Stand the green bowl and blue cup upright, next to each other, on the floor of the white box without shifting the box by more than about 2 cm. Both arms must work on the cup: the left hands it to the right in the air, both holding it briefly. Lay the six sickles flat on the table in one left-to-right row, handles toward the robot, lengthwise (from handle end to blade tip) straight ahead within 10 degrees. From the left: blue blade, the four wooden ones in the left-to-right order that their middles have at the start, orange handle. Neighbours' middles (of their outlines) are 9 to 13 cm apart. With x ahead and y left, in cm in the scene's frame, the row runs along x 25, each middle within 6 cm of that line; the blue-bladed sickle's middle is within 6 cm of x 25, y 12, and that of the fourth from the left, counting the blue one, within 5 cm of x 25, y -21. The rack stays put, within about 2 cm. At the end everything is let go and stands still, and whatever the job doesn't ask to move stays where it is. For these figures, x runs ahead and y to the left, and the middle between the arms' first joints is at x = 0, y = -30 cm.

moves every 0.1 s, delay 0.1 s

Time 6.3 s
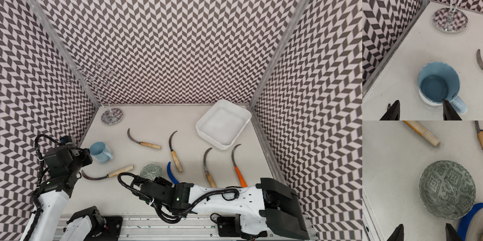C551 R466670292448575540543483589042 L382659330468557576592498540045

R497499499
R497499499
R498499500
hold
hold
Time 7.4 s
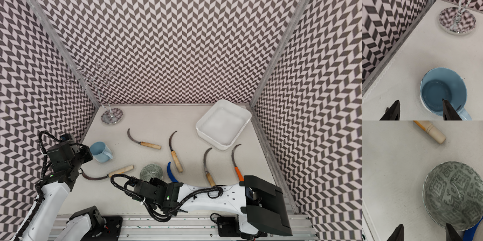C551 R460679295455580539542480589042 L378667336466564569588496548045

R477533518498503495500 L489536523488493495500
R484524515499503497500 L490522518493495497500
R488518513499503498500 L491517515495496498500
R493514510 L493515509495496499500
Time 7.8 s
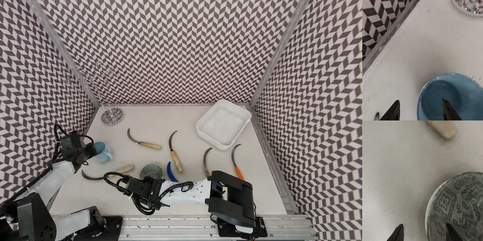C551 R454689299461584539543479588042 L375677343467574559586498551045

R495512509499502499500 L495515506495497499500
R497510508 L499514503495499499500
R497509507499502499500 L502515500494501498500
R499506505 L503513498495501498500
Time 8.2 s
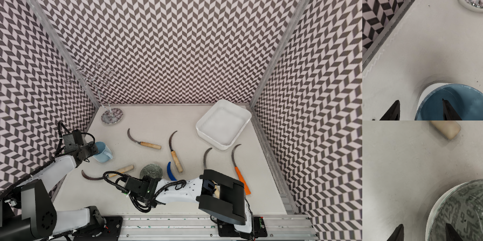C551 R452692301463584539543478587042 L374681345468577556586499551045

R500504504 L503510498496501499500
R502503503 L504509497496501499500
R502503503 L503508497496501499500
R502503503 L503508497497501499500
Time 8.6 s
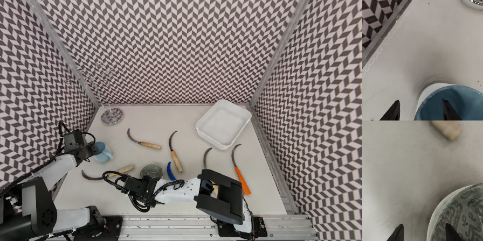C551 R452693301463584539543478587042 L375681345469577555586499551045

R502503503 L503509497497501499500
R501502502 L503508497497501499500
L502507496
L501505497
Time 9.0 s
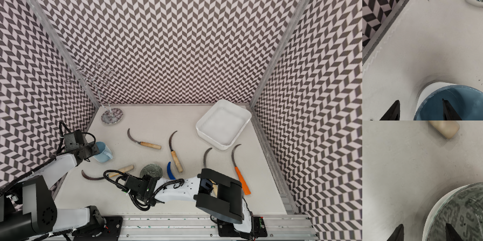C551 R452693302464585539544478587042 L375682345469579554586499551045

L501503498
L501502498
L501502498
L500502498
L500502498
L501502498
L501502499
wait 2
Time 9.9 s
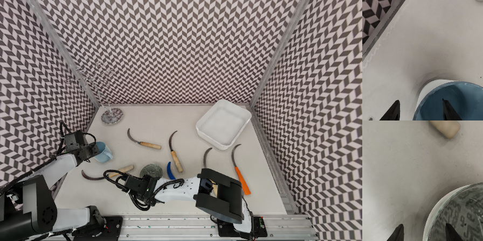C551 R452693302464585539544478587042 L375683344470579553586499550045

hold
R500500500500500500460 L500500500500499500460
R500500500500500500460 L500500500500499500460
R500500500500500500482 L499500500500499500477
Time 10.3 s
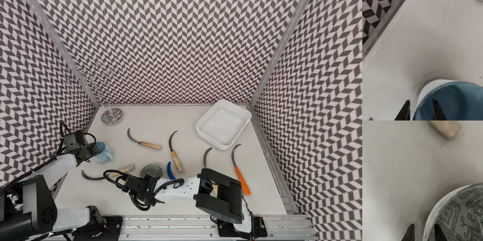C551 R452693302464585539544479587009 L375683344470579553586499550011

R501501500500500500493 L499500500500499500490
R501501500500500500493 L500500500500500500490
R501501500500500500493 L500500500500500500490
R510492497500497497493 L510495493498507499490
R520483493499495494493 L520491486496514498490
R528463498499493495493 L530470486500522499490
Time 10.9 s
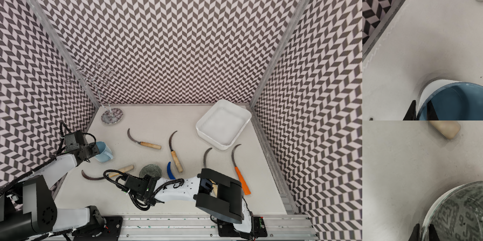C551 R453693301465585538543479588009 L376683343472580552588500548011

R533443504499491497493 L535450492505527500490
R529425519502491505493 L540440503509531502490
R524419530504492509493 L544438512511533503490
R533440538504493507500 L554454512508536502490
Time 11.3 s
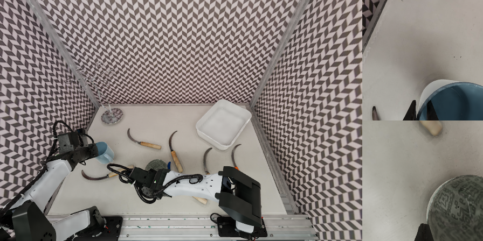C551 R461675306461585536539480590000 L386669341486577562597499524011

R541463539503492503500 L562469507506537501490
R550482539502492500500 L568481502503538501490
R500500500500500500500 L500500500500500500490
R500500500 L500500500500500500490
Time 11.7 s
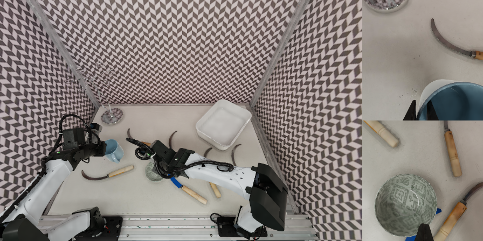C551 R475666323460582540542478588000 L404666342507577563600498491011

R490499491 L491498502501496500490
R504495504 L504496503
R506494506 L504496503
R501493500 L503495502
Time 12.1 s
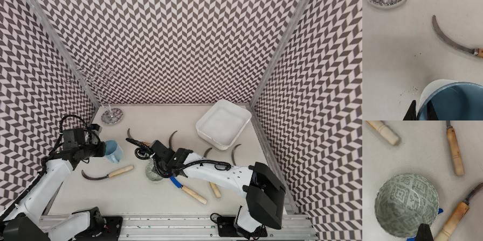C551 R472667320459583538541480589000 L400667342502578562600499497011

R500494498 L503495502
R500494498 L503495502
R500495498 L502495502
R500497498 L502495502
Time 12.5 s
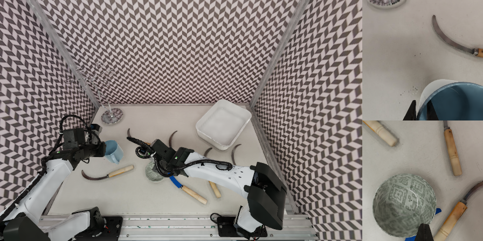C551 R472666320458582538541480589000 L400667342503578562600499497011

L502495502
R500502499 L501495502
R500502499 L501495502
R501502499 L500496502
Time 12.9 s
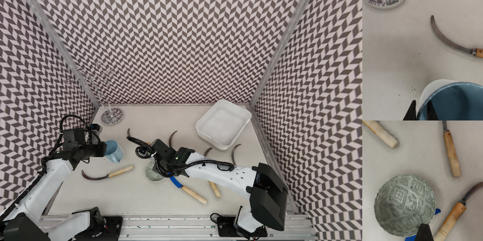C551 R472665320458582538541479589000 L401667342504578562600498496011

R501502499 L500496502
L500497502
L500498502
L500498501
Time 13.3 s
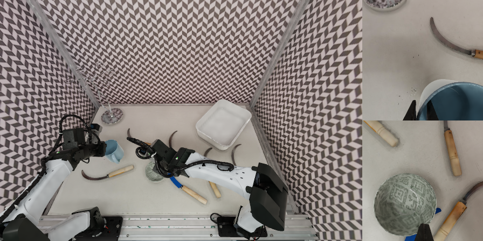C551 R472666320458582538541480589000 L401666342504577563600499496011

L499499501
hold
R493494497504510509519
R487488494507519518519
R487496468506516518535
R488502450504510516522
R494510448501502509512
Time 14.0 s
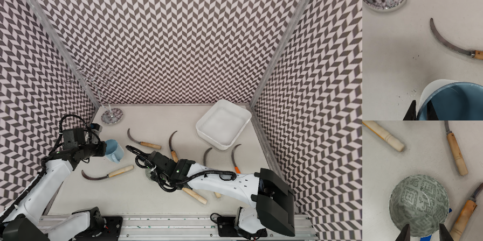C551 R470668308453576544548481585039 L401666342504577564600499496011

R498513455500498504500
R499506480
R499500496501503503500
R497495505501504503500
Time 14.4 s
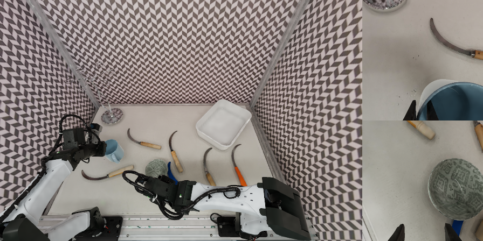C551 R470673295450577540544482588040 L401666342504577564600499496011

R497495506501504503500
R498496506501503503500
R498496506501503503500
R498496505501503502500
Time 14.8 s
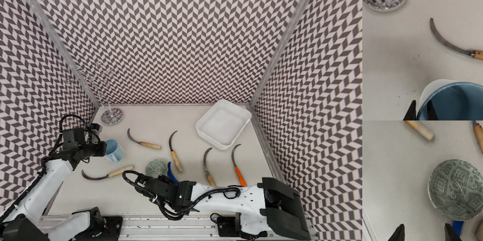C551 R469672295449575541545482588040 L401666342504577564600499496011

R500498504
R500498503
R500499502
hold
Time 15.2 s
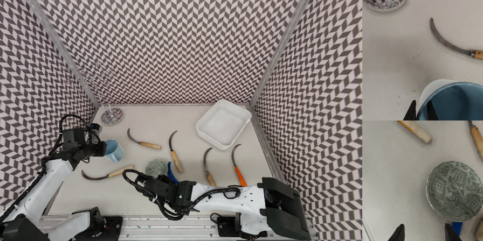C551 R469672296449575543547482587040 L401666342504577564600499496011

hold
R494507506499501498500
R488516512499502496500
R480530520498504492500
R475541525497505489500
R477542524497504489500
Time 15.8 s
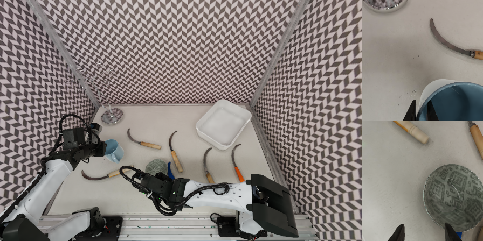C551 R464678301455578543549481585040 L401666342504577564600499496011

R481538520497504491500
R488531514497502493500
R492527510498502493500
R495524507498501494500
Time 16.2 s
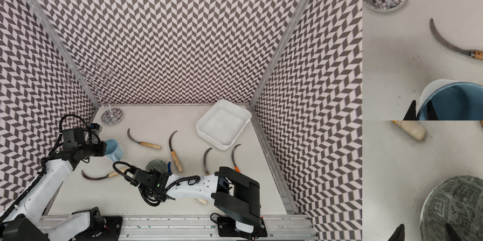C551 R459687307462582544551479583040 L401666342504577564600499496011

R497522505498501494500
R498519504498500495500
R499517503498500496500
R500514501498500496500
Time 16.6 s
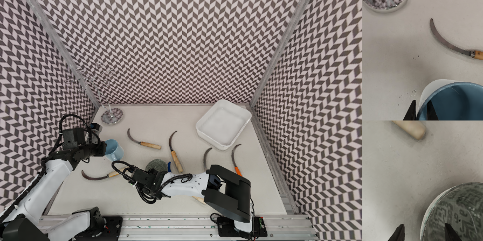C551 R457690309465583543552479583040 L401666342504577564600499496011

R500512500498500496500
R500511499499500497500
R501511499499499497500
R503512498498499496500
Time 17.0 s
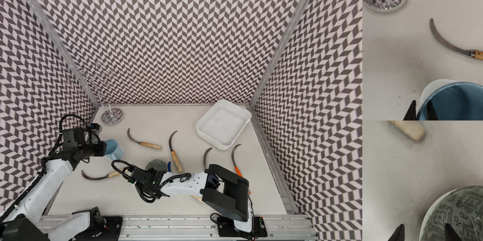C551 R457690309464583544552479583040 L401666342504577564600499496011

R503512499498499496500
R502511499499499496500
R502507499
R501502499
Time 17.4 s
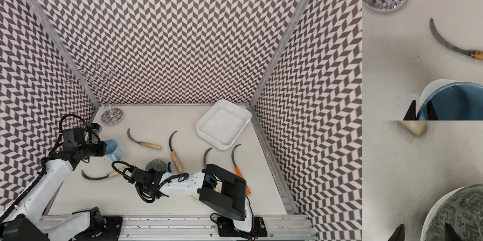C551 R457694309467584543551478583040 L401666342504577564600499496011

hold
hold
hold
hold
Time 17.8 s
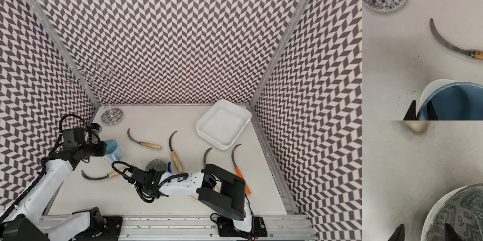C551 R457693309467584543551478583040 L401666342504577564600499496011

hold
R499500499500500501460
R499500499500500501460
R500500500500500501483
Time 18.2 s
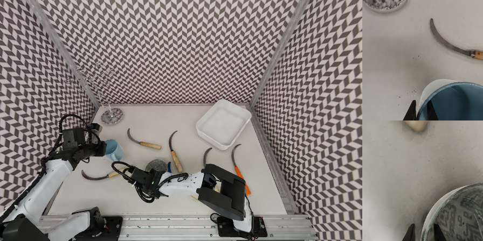C551 R457693309468584543551478583010 L401666342504577564600499496011

R500500500500500501491
R500500500500500501491
R500500499500500501491
R509491495499497498491 L516496494498512500490
R519482491498494495491 L532491489495524500490
R526461495497492496491 L550486492497533500490
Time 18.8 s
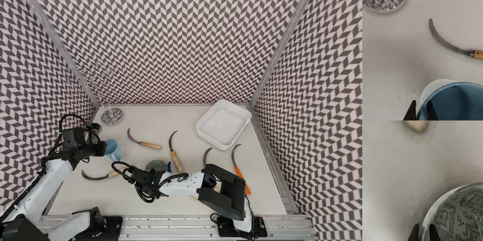C551 R459693308468585541549478585010 L403664342507577563599499489011

R529440503498490499491 L561485495499537500490
R526425521502491505491 L569496493498538500490
R524422531505491508491 L571503491496538500490
R532441539505492507491 L571507490496538500490
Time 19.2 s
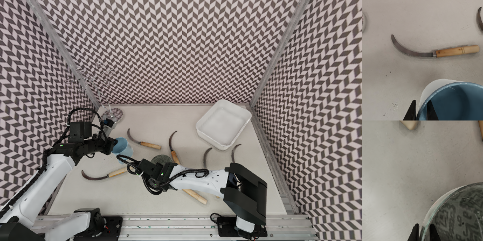C551 R468676313464585537544480588010 L424659343530576557588501453011

R539457542505492505491 L570506490496538500490
R548474544504493503491 L568505489496538500490
R554485542503493501491 L568505488496539500490
R559489547504501500491 L565503496498533501490
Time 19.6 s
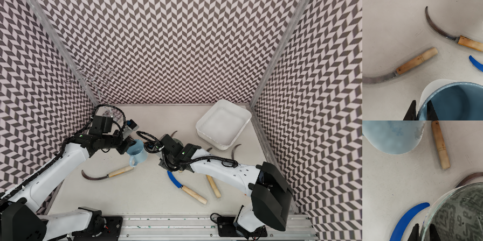C551 R484668330461583539544480587010 L446660344548578540563500423011

R562487554505509501491 L563502504499527501490
R560485553506507502491 L564502503498527501490
R557484550506502502491 L565503499497531501490
R548486540505489502491 L561506485494537501490
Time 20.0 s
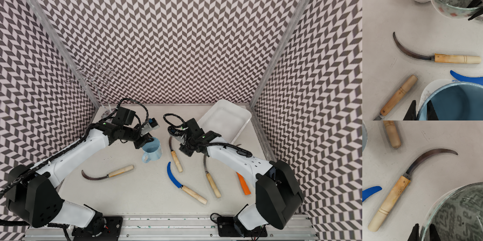C551 R507668348469584545555478580010 L469659348557578526538503407011

R539487533504478502491 L556510473492541502490
R538488534503479502491 L544510478493532502490
R540491537502483501491 L535508487495521501490
R544493539502489501491 L517507490495511501490
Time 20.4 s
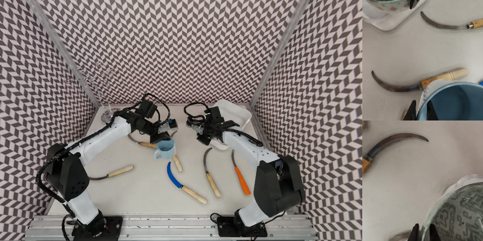C551 R526668361465584542548478585010 L487659348561579506506503400011

R546492541502491501491 L506506489495506501490
R547491545503493502491 L499506487494504501490
R548489548504494502491 L498506487494503501490
R549490555508495501491 L499506488494503500490
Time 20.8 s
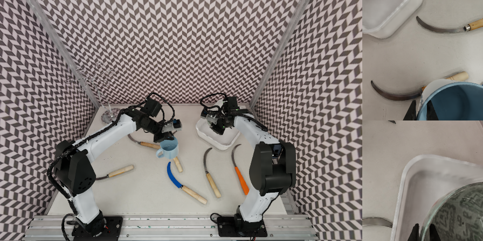C551 R545668377466584542547477585010 L488659348561579505503504400011

R550491561511496501491 L499506489494503500490
R543511552508497501491 L499505490495502500490
R536529540505498502491 L499505493496501501490
R520540523500497502491 L499504496
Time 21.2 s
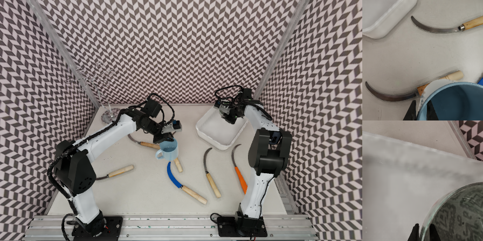C551 R564673394468582548549471582010 L488660346561579501501500400011

R510540515498497503491 L500504497
R500526513500496503491 L500503499
R496514513502496504491
R495505512503497503491
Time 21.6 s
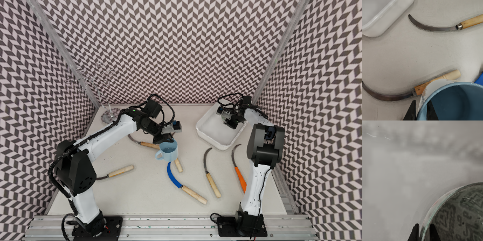C551 R568689395467586540549479585010 L488661346561579500501499400011

R494502511503497503491
R496501510502499502491
R499501510501501502491
R499498509
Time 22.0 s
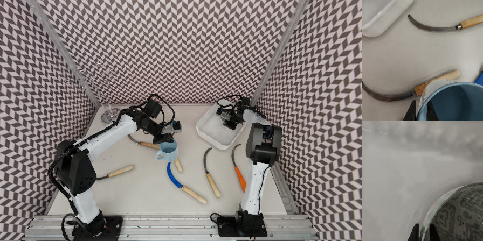C551 R568692396467586540549479585010 L488661346561579500501499400011

R499497508
R498496506
R497496506
R497496505
